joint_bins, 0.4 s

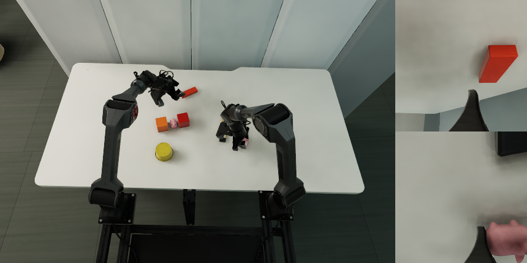R joints 30 126 -66 -22 57 -23, 281 -215 20, -14 -42 -90, 93 -37 3, 41. L joints -9 145 -111 -53 40 -93, 547 81 64, 33 -62 -71, 89 46 0, 63. Camera -189 25 1021, 47 -3 -88, -2 -100 2

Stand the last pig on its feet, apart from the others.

129 128 129 128 128 128 199 126 134 120 129 128 125 160
